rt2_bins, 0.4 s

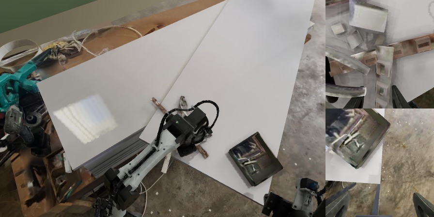R 281 -277 320, 48 1 -87, -1 -100 -2, 94. L 358 73 236, 15 -13 -98, -68 -73 -1, 40. Camera 97 52 970, 46 21 -86, 42 -91 0

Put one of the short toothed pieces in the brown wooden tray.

0 128 128 128 128 128 128 0 128 128 126 129 128 128 169
